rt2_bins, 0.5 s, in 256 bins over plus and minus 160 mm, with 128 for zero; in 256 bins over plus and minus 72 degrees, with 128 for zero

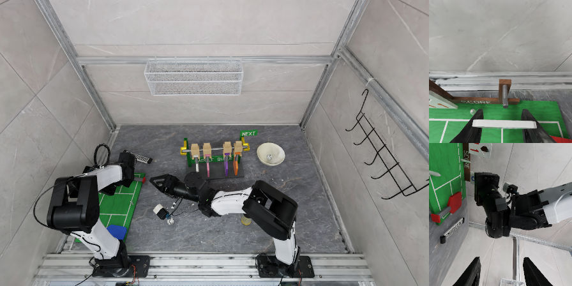R 250 183 199, 31 95 -6, -23 14 96, 49. L 294 468 93, 5 87 -49, 100 -4 3, 44. Camera -128 -44 890, 64 0 -77, 0 -100 0

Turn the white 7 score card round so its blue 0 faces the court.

0 128 128 128 128 128 128 119 129 145 123 129 128 128 255
